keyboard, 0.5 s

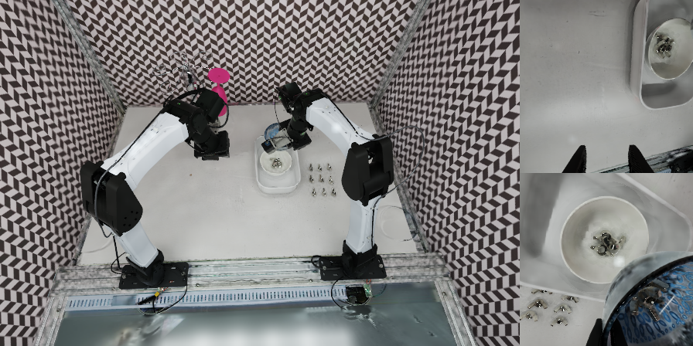R 108 737 575, -10 98 18, -48 -21 85, 8. L -112 689 494, 28 95 17, 96 -29 5, 34. Camera 891, 1 85 53, 100 -1 0

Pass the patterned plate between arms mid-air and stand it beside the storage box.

R> a45 f2 s37 q9 x8 L> a19 r4 s3 i1 e5
